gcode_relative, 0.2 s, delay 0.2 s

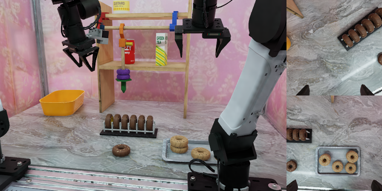R 211 -231 302, 45 2 -89, 6 -100 0, 95. L 265 133 252, 33 -12 -94, -58 -81 -10, 70. Camera -508 -185 358, 96 15 -25, 16 -99 0

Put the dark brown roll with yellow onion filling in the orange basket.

T2 G91 G1 X9.6 Y-11.0 Z-41.9 A0.5 B2.1 C-14.9 S69.5
